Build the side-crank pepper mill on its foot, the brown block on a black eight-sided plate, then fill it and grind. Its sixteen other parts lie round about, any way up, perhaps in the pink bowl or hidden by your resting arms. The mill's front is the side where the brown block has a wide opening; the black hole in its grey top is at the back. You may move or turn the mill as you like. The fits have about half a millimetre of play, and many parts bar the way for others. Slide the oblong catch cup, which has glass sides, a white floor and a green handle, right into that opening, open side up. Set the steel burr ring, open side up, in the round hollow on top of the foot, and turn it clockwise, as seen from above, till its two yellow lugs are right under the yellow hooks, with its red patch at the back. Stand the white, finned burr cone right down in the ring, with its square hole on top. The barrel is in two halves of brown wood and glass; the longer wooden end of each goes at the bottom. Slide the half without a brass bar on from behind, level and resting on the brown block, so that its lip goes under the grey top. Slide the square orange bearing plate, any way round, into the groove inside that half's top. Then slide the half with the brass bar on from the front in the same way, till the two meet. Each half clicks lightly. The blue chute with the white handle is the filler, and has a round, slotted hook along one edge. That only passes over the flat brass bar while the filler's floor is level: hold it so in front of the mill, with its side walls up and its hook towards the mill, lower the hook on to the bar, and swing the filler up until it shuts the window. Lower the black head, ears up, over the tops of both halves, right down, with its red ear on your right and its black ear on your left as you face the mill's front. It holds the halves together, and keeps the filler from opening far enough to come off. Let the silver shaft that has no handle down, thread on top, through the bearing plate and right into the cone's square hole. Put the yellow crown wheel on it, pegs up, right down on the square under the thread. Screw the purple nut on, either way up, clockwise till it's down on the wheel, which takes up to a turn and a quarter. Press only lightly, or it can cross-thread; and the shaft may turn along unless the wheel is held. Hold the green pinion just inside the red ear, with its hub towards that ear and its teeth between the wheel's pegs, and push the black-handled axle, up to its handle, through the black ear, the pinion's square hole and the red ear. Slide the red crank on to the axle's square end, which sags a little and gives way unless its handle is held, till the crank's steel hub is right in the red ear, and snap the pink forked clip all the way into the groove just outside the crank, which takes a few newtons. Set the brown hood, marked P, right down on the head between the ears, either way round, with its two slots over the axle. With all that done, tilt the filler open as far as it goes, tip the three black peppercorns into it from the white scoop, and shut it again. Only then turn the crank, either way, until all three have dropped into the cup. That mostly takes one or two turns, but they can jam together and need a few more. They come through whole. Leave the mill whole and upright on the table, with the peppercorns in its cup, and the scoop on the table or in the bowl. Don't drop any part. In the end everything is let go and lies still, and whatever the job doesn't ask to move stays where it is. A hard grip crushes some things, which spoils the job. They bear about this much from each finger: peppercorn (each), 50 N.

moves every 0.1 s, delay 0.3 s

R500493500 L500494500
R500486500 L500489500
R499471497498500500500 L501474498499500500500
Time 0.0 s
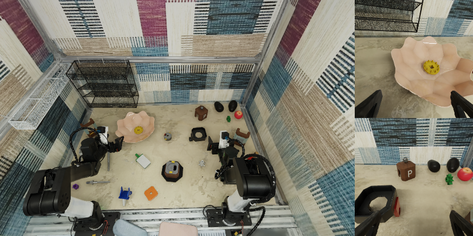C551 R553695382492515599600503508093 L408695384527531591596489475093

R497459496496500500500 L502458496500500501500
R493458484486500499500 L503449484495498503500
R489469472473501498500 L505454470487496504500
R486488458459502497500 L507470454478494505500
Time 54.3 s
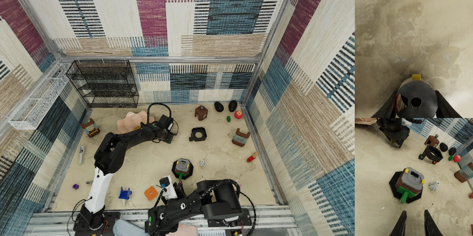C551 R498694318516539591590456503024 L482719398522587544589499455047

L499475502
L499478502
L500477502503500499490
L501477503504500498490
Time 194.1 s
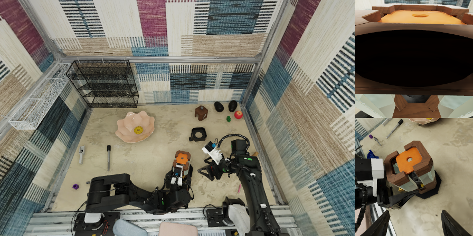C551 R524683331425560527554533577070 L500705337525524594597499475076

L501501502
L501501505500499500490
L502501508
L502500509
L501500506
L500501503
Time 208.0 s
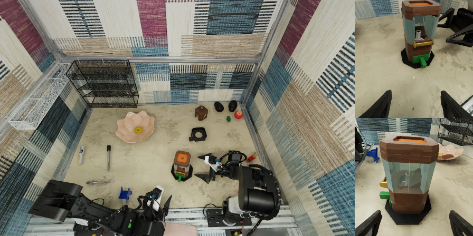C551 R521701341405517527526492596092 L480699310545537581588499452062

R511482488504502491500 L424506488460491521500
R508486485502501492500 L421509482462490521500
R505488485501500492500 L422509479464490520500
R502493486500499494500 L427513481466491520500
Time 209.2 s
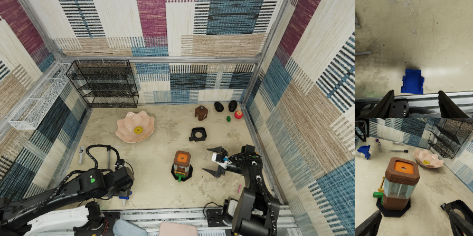C551 R529683341410523537530470591092 L432696313504595531600498493059

R500504499 L502506493494505500500
R500502499 L502503494495504500500
L501503494496503501500
L500503493496503501500
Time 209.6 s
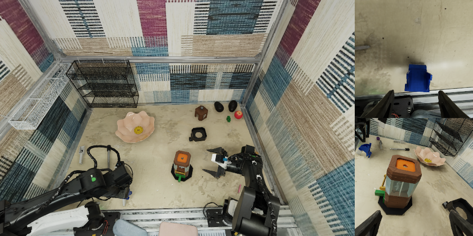C551 R529684340410525536529471591092 L430700311503597524599499490059

L500503493496503501500
L500503494496502501500
L499503495497502501500
L499502497
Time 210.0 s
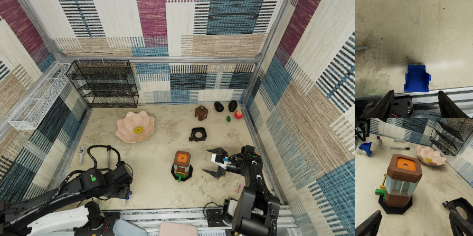C551 R529685340410526536528471591092 L431700311504597523599498489059

L499501498
hold
hold
hold
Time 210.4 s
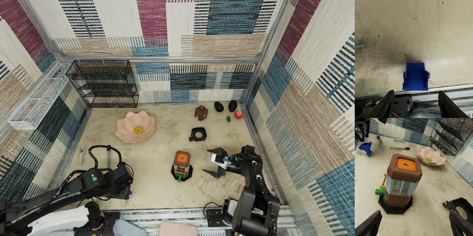C551 R529685340410526536528471591092 L431700310505598521599498487059

L499504500
L500507499
L501515501500500501500
L503519503
L505521505
L507521508
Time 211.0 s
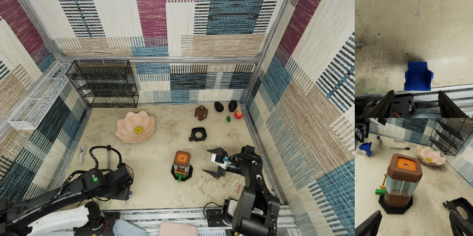C551 R529685340410526536528471591092 L430703309502598519599500487059

L508514509502500497500
L508510509503500497500
L508504507503500496500
L506501505502500497500
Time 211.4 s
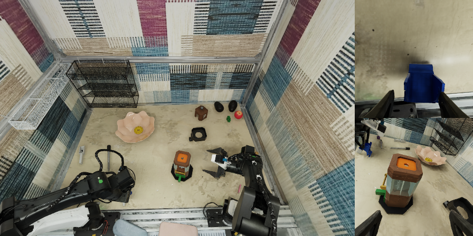C551 R529685340410526536528471591092 L429710309500598518599502486059

L505499505
L504499504
L504499504
L503499503
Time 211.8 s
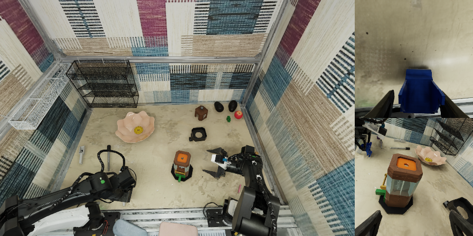C551 R529685340410526536528471591092 L430712310502598519599501486059

L503499503
L502499502
L501499501
hold
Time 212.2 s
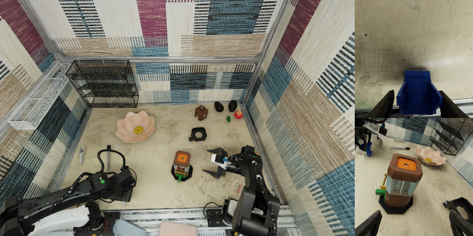C551 R529685340410526536528471591092 L431712310503598519599500486059

hold
L501499501500500500471
L501499500500500500471
L501499500500500500484
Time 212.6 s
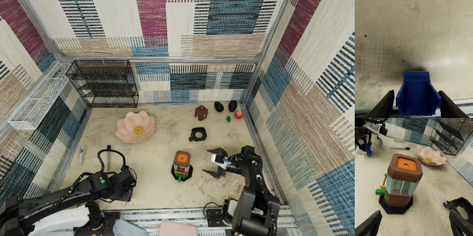C551 R529685340410526536528471591092 L431712311503598520599500486059

L501499500501500500490
L501499501500500500490
L500499501500500500490
L500496501
